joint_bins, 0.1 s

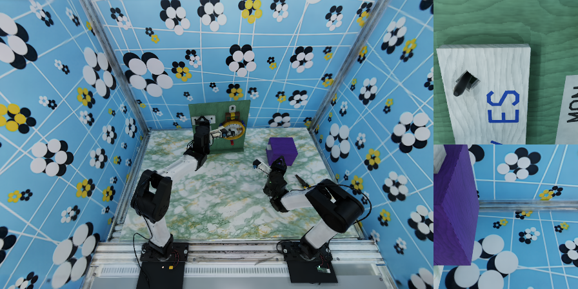R joints 34 95 25 70 62 -89, 363 -239 171, 88 -47 0, 0 -1 100, 28. L joints -26 101 71 24 -30 87, 517 146 274, 99 7 -11, -11 0 -99, 80. Camera -129 66 893, 64 1 -77, 0 -100 -2

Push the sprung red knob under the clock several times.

128 128 128 128 128 128 80 128 125 125 128 128 128 219
